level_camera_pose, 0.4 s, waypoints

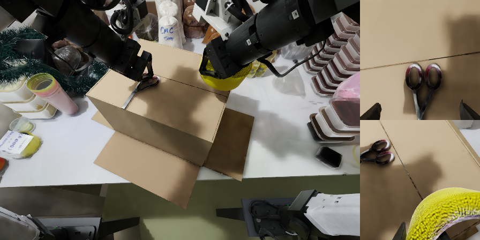R 63 227 274, -41 79 45, 77 3 64, 28. L -112 255 305, 27 87 42, 85 -1 -53, 83. Camera 542, -1 86 52, 100 1 0
R516557318459579545577503564028 L472564326527587542585499447083

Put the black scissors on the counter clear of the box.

R519555320460578549579501562000 L475566328524588541586500449082
